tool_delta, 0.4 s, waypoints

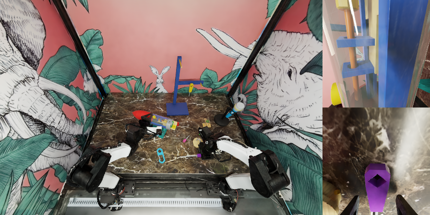R 264 864 292, -9 100 1, 8 1 -100, 49. L -68 715 474, 46 17 87, 1 98 -20, 71. Camera 886, 0 78 62, 100 0 0

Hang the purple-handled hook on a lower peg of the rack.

R496498504500499500498 L500500500500500500459
